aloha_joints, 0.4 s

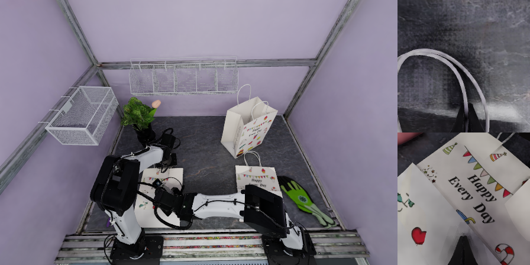R joints 76 126 86 -12 18 22, 188 209 38, 46 48 -75, 73 -68 0, 0. L joints -16 107 64 -30 -8 -22, 373 219 17, 30 4 -95, 12 -99 -1, 3. Camera -50 57 793, 64 -1 -77, -2 -100 0
[-0.272, 1.866, 1.110, -0.527, -0.131, -0.383, 0.03, 1.331, 2.199, 1.493, -0.210, 0.320, 0.382, 0.00]

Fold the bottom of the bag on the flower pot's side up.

[-0.272, 1.855, 1.109, -0.517, -0.133, -0.382, 0.00, 1.331, 2.203, 1.482, -0.234, 0.305, 0.379, 0.00]
